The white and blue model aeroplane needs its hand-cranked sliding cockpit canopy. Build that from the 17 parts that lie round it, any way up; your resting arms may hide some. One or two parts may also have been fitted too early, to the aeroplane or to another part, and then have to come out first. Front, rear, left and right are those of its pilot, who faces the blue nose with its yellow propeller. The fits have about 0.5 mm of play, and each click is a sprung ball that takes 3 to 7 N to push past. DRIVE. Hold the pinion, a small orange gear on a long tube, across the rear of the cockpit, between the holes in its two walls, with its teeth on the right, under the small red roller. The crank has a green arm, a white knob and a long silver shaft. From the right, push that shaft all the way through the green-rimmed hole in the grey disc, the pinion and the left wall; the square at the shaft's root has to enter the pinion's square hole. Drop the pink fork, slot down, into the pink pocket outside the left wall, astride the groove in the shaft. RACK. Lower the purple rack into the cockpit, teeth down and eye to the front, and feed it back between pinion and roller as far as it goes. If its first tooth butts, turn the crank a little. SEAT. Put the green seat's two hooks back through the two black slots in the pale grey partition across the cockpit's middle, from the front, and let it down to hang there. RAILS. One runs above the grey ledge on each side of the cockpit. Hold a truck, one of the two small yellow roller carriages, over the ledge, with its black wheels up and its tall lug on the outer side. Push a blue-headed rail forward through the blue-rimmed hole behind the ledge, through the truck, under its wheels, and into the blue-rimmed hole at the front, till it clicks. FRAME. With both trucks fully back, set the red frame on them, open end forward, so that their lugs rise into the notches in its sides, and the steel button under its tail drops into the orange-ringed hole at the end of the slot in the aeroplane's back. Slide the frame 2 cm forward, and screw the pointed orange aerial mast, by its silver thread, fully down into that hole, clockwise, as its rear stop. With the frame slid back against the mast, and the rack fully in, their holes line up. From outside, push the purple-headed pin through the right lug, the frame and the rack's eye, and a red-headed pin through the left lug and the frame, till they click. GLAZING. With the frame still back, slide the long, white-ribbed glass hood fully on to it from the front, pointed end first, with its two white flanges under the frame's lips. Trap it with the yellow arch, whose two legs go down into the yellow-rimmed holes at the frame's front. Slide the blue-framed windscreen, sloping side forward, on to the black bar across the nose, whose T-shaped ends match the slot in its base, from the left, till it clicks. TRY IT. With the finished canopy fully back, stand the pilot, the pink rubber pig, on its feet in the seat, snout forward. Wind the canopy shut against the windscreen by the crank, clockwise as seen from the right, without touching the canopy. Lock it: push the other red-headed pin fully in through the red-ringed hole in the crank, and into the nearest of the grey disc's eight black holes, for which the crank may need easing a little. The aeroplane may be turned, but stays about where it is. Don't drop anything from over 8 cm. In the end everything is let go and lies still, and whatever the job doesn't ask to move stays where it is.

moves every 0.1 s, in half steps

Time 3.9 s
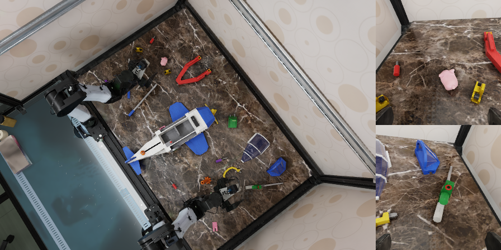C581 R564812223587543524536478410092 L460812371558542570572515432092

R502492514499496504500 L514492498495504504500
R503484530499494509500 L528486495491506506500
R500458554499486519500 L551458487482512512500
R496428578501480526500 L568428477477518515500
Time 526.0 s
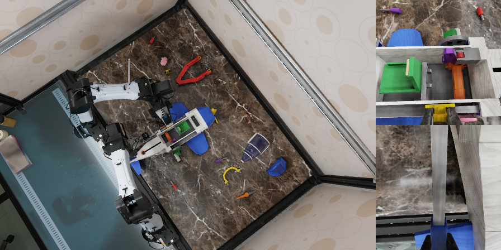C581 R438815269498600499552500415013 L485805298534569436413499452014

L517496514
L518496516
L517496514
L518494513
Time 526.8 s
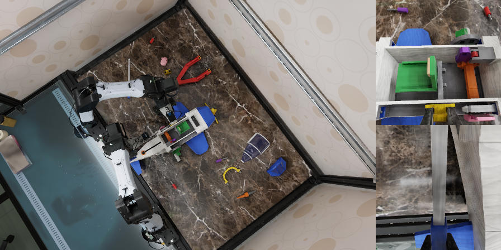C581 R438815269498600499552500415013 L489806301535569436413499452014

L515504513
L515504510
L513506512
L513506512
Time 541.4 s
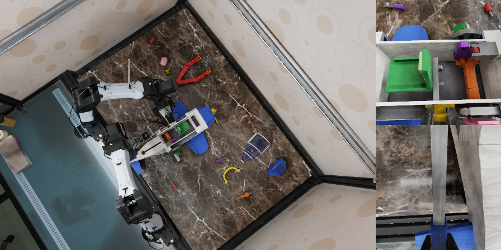C581 R438815270498600500552500414013 L488810300535568436413500451014

R511500513507498497500
R512500511507498497500
R515500510507498497500
R518500513508498496500
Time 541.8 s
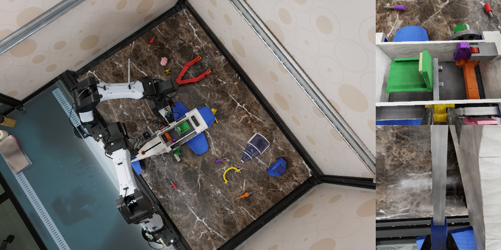C581 R439816271498600501551501414013 L488809300536568436413500451014

R514496515510498497500
R508490516510498497500
R503484517511496498500
R503484517510496500500
R508484520511496498500
R511484523511498498500
R513482524512498497500
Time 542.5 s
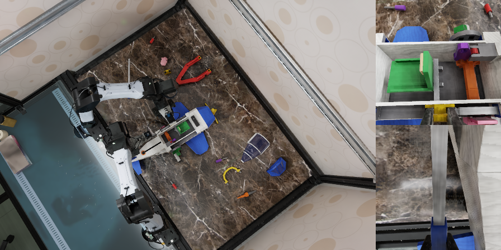C581 R441816272499600501551502414013 L488809300536568436413500451014

R516482526512498497500
R521482530512498494500
R519482528512498494500
R514482522510498497500
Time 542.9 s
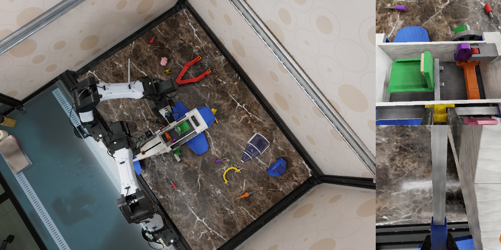C581 R442816272499600502551502414013 L488809300536568436413500451014

R510486514507498497500
R513486517507498497500
R518486520507498497500 L497504500
R519486521507498497500
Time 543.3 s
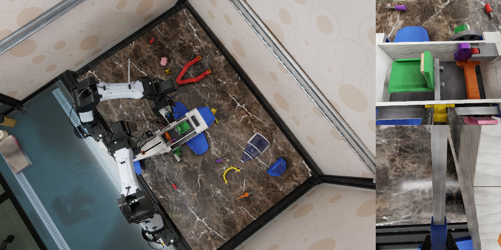C581 R442816272499600502551502414013 L488809300536568436413500451014

R523486524507498497500
R525486527507498497500
R526488529510500497500
R529488531510500497500
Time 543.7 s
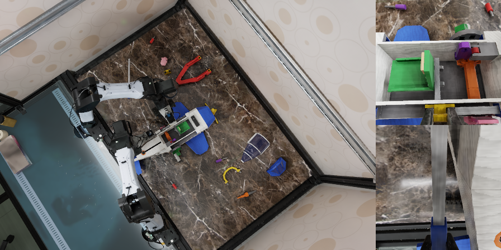C581 R443815272497600500552502415013 L488809300536568436413500451014

R534488534509500494500
R536488536510500493500
R500500500500500500500
hold
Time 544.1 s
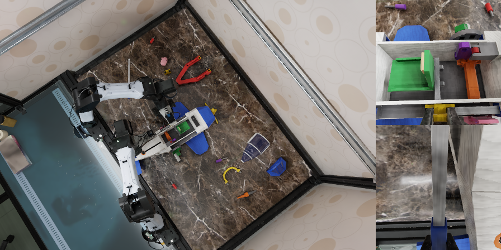C581 R443815272495600499553502415013 L488809300536568436413500451014

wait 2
R505500506
R506500512505500496500
R509502511506500495500
R509502511507500493500
R513504512507500490500
R518506513507500487500
R523504516508500486500
R528504520508502486500
R531504522510502485500
R536504526510502485500
R536504521509502484500
R537504517507502483500
R542504520507502483500
R547504524507502483500
R543504523506502485500
R539504521507502487500
R544502524507502487500
R547504527507502487500
R551504529505502489500
R500500500500500500500
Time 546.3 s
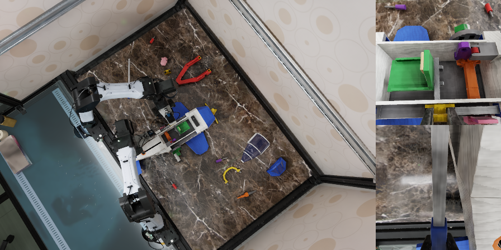C581 R443815272494600499553502415013 L488809300536568436413500451014

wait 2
R502500504
R502500504
R502500504
R502500504
R502500504 L500500497
R502500504 L500500493500502500490
R502500504 L497500493
R502500504 L496500492
R503500502 L493500490499502504490
R503500502 L489500487
R503500502 L486500485498502506490
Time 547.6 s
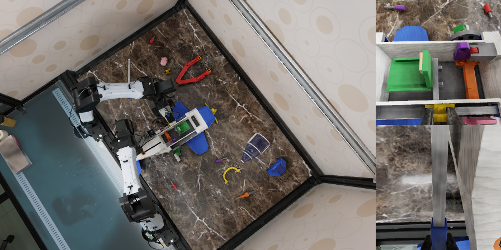C581 R443815273494600499552502415013 L488809300536568435413499451014

R503500502 L483502483498502506490
R503500502 L484502484
R503500502 L490500486
R503500502 L495500489502502501490
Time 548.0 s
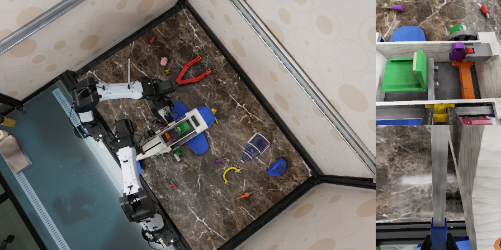C581 R443815273494600499552503415013 L487809299535567435413498452014

R503500502 L492500487
R503500502 L487500483
L489500485
L489500485
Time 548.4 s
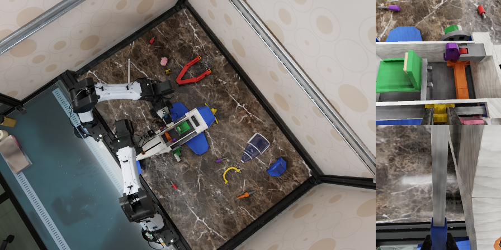C581 R443815273494600499552502415013 L485809298534567434412498452014

L488500486
L488500486
L494500488503500500490
L502498494505500496490
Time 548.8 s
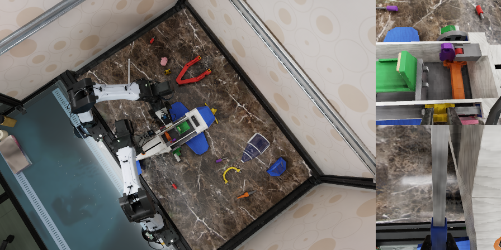C581 R443815273494600499552502415013 L484809297535567434412498452014

L505498496505500496490
L507498497505500496490
L504498501504498498490
L500500503
L502500501
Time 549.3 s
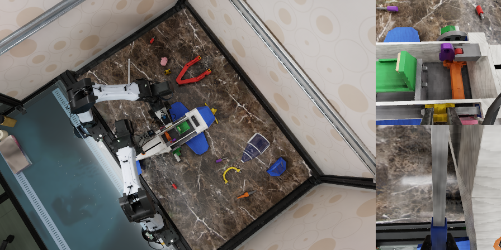C581 R443815273495600499552502415013 L484809297535567435412499452014

L502500501
hold
hold
hold
hold
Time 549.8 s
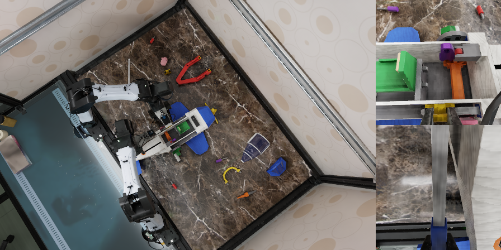C581 R443815273495600499552502415013 L483809297536567435413499451014

hold
hold
L503500502
hold
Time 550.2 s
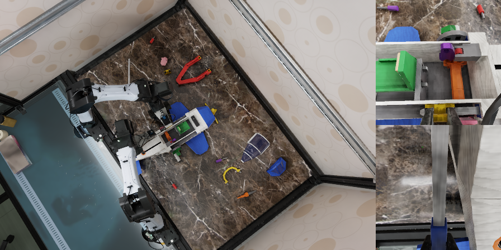C581 R443815273495600500553502415013 L483809297536567435413499451014

hold
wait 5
L502498501502500501514
L502498501502500501512
L502498501502500501510
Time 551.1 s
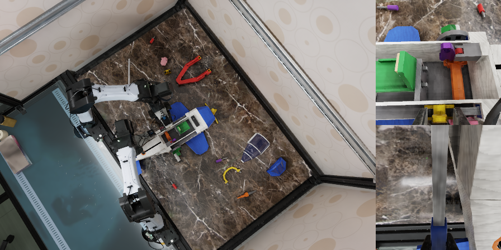C581 R444815273496600500553502415013 L484809297536568436413500451025

L502498504
L502498504
L502496504
L502496504
L502496504
L502496504
L502496504
L503496502
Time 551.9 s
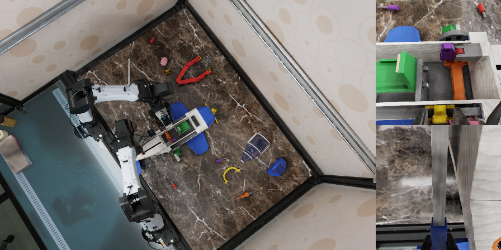C581 R444815273496600500553502415013 L484809297536568436413500451025

hold
hold
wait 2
L497496508
L495490511
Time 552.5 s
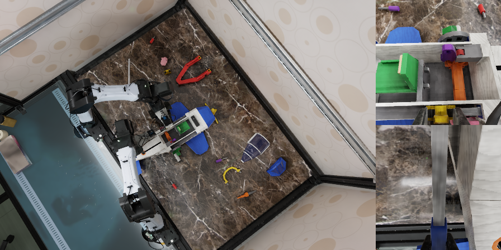C581 R444815273496600500553502415013 L484808297536568436413500451025

L488478521
L482470532
L479458532500500497481
L480450525500502497481
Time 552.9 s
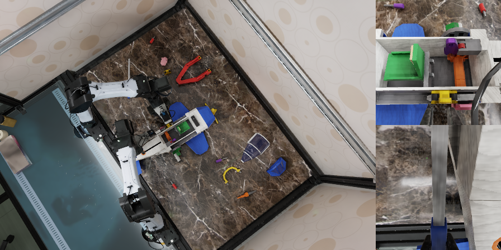C581 R444815273496600500553502415013 L483805302536569437413500450009

L487452511499500502492
L497458505497498508500
L517470514493478530500
L533482526491460550500
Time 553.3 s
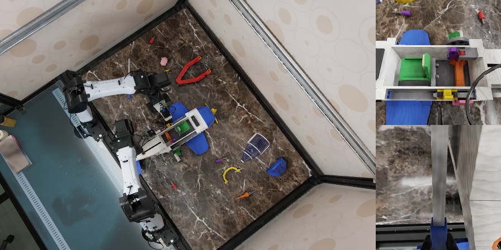C581 R444815273496600500553502415013 L485796304537570439416498447002

L546500535489442566500
L543522536488434578500
L533532536489426583500
L528530533491424585500
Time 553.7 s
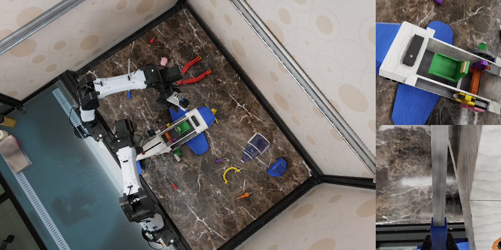C581 R444815273495600500553502415013 L495793312533578447440474424002

L522530531493422581500
L519532531496420581500
L509542531498416578500
L505548531501414577500
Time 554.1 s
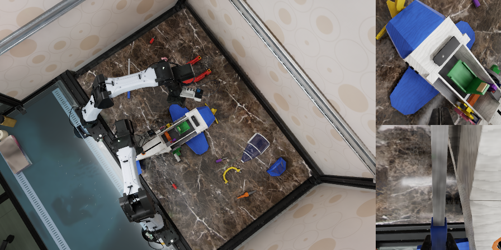C581 R444815273495600500552502415013 L502794317526586457482460410002

L496576529502416576500
L496600529506418573500
L490642520505438562500
L488668513504460550500
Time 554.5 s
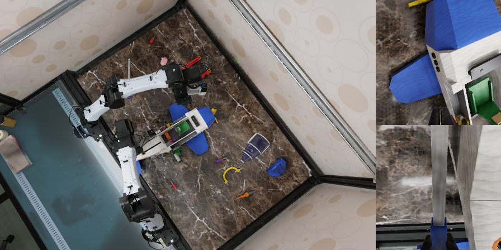C581 R444815273495600500552502415013 L503806320513593464526462411002

L490656507503478534500
L498636506503488520500
L504600505503494510500
L505578503504498505500
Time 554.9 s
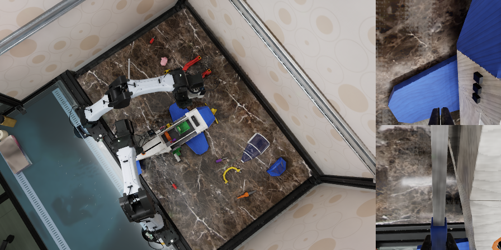C581 R444815273495600500552502415013 L502822321506594465536465413002

L504560501
L500556500
L494552498503500507500
L490548497501500508500
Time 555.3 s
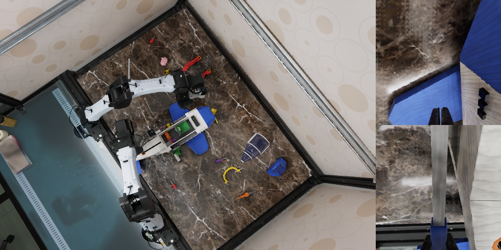C581 R444815273495600500552502415013 L503825321508594466535465413002

L490544497501500508500
L490538497501500508500
L490536497501500508500
L488536496500500510500
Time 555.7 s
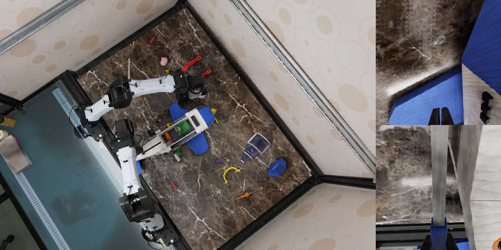C581 R444815273495600500552502415013 L504825322508594466535465413002

L488536496500500510500
L488536496500500510500
L488536496500500510500
L488536496500500510500
L488536496500500510500
L488534496500500510500
L490524497500500507500
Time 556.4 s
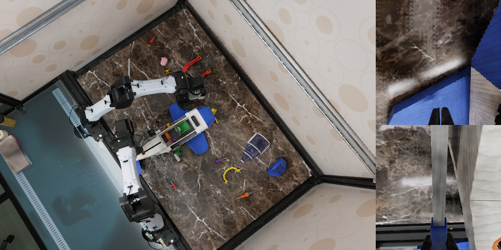C581 R444815273495600500552502415013 L502829321505594466536467413002

L494512501
hold
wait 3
L498506499
L498506499
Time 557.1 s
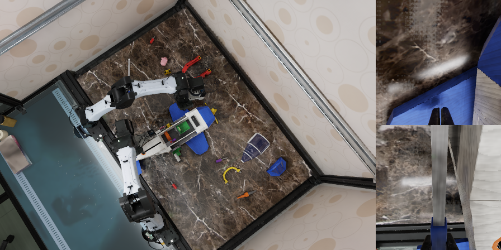C581 R444815273495600500552502415013 L502830321504594466536467413002

L498504499
hold
L503522492
L503528490
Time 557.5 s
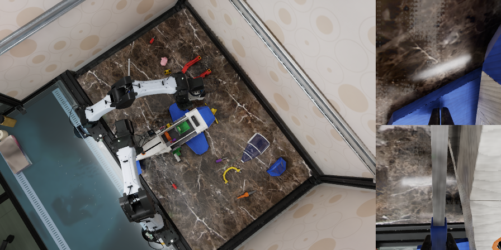C581 R444815273495600500552502415013 L502831321504594466537467413002

L504530488
L504528488
L500532486
L502534484
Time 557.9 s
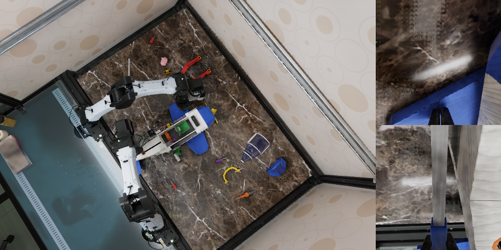C581 R444815273495600500552502415013 L502832321504594466537467413002

L502538484
L501542481
L500542483
L501544481
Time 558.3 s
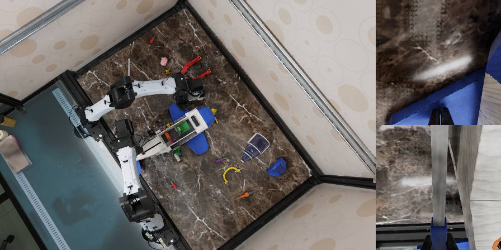C581 R444815273495600500552502415013 L502832321505594466538467413002

L501546481
L502548480
L502550480
L502552480
L501554478
L502556477
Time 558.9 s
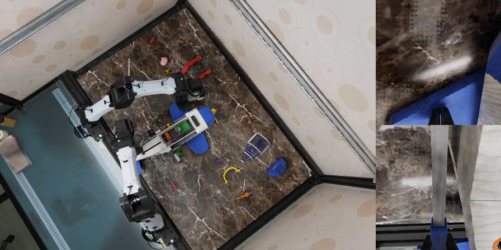C581 R444815273495600500552502415013 L502832321505594466538467414002

L502558477
L502560477
L503562475
L503564475
L503564475
R500500500502498497500 L503566475
R503504500502498494500 L501568474
R504506501503498490500 L501568474
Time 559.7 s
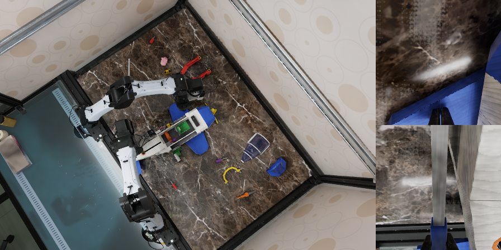C581 R444815273495600500552502415013 L502832321506594466538467414002

R506506499500500493500 L503570472
R506506499499500494500 L503570472499504504500
R506506499 L503570472499504504500
R506506499 L503572472499506504500
